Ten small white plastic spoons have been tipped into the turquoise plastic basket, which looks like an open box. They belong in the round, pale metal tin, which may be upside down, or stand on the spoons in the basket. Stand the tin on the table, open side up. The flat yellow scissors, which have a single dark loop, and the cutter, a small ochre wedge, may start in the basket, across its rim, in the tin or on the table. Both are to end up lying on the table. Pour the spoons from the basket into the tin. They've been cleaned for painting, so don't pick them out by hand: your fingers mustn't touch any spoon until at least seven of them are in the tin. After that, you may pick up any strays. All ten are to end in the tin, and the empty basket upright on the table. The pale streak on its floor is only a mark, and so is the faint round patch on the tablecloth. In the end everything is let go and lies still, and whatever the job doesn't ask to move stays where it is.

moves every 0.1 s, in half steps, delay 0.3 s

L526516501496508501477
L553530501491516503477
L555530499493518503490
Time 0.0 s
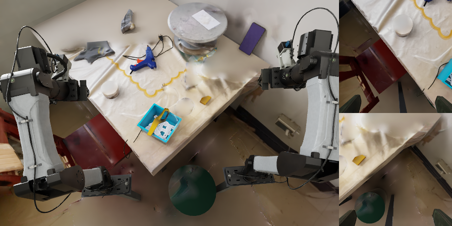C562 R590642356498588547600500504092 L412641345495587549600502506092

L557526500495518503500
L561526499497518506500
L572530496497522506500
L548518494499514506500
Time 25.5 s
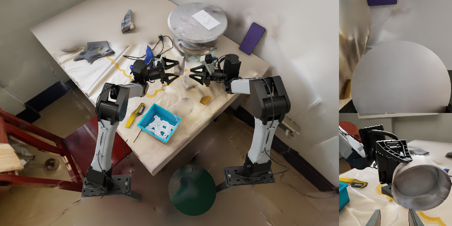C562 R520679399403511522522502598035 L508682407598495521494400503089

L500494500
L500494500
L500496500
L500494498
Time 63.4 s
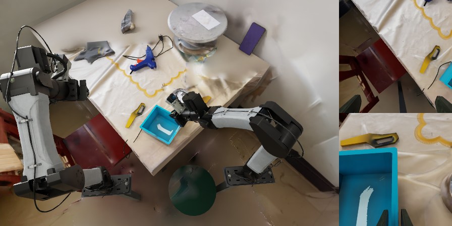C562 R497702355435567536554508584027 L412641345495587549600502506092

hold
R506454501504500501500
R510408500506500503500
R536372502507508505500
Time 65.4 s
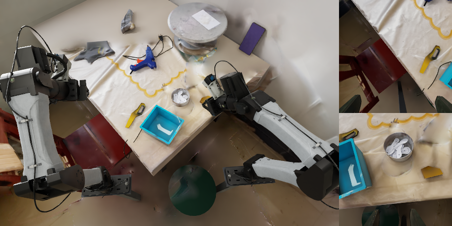C562 R536673353458579545581510558038 L412641345495587549600502506092

R555438512509518497500
R555438512509516497500
R566442505503518494500
R576434507503522492500
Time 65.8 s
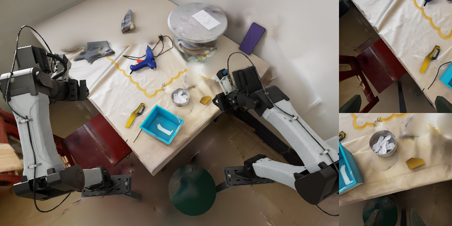C562 R546668354465581546587510548038 L412641345495587549600502506092

R551444509507514493500
R553448509505512493500
R564450505501516492500
R578442510502520490500
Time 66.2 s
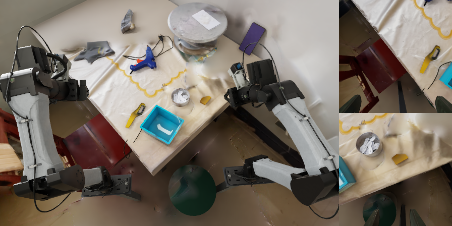C562 R558661355473583549593509536038 L412641345495587549600502506092

R553454509503512492500
R554456507501512492500
R562456505498514489500
R568450506498516489500
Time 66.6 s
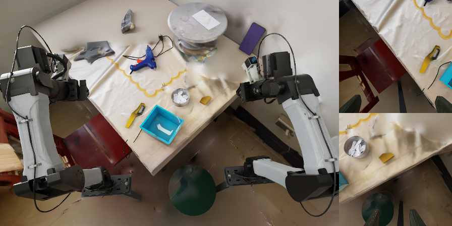C562 R568655355481584550597507524038 L412641345495587549600502506092

R554456507502510490500
R546464506502508490500
R542468503501508492500
R538470503501508492500
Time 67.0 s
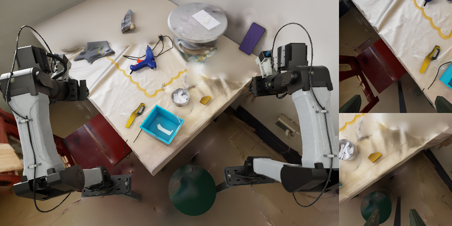C562 R578650356488587548599506514038 L412641345495587549600502506092

R532474502501506492500
R528476501501504492500
R526478501499502492500
R524478502499502492500
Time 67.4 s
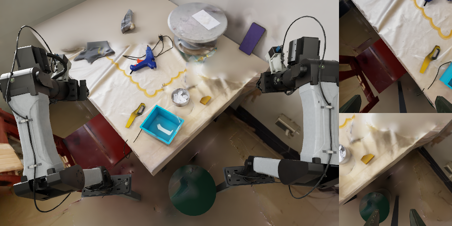C562 R584646356492587548600504508038 L412641345495587549600502506092

R522480502501502492500
R522480502501504492500
R518482499501502494500
R514484500501500494500
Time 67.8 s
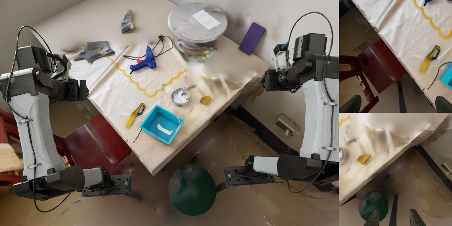C562 R588645356495588547600503505038 L412641345495587549600502506092

R510486500501500494500
R506488499503498494500
R504488499503498494500
R505488497
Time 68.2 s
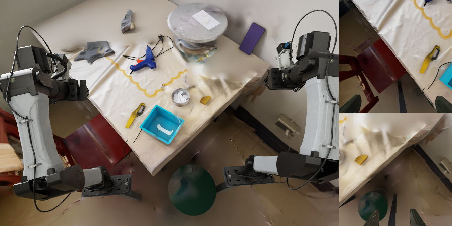C562 R590644356496588547600503503038 L412641345495587549600502506092

R504488499
R504488499
R504492499
R502496498
